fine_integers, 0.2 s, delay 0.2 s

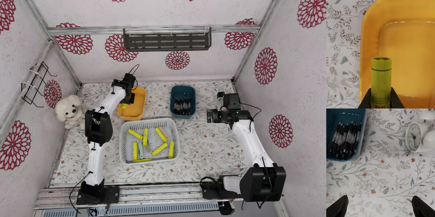R 339 -306 195, 56 0 -83, 1 -100 1, 90. L 523 207 92, 34 21 -92, -6 -97 -25, 23. Camera -113 1 951, 55 -3 -83, -4 -100 1
33865,-30569,19453,29995,203,9193,9029,52274,20673,9161,-28610,1511,-4969,2339

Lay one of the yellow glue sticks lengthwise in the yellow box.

33865,-30567,19476,29986,204,9222,9182,53930,20784,4417,-28342,2424,-5431,1276
